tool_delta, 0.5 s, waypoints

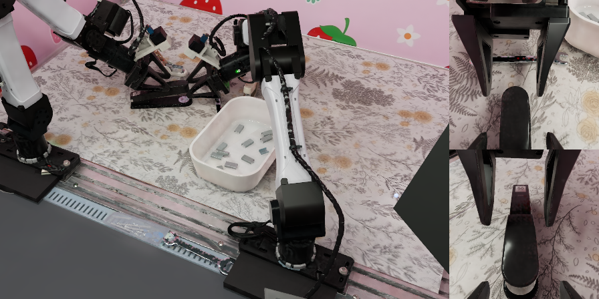R -92 748 1024, -88 47 -4, -5 -1 100, 58. L -158 723 1015, 81 59 2, 4 -1 -100, 50. Camera 795, -1 69 73, 100 2 0

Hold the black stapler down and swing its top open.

R482497529502500501501 L486498516504501500501
